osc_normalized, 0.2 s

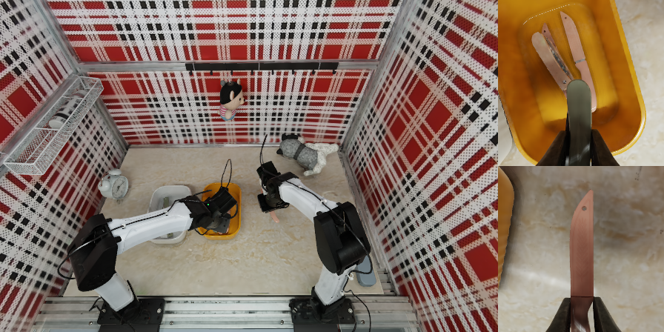R 345 -153 93, 26 7 -96, 30 -95 2, 21. L 274 40 106, 39 -8 -92, -29 -95 -5, 21. Camera -120 -73 902, 64 0 -77, 0 -100 0

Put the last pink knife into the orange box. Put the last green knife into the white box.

[-0.006, 0.129, 0.025, -0.011, 0.002, -0.053, 0.84, 0.029, 0.154, 0.018, 0.000, -0.004, 0.018, 0.83]
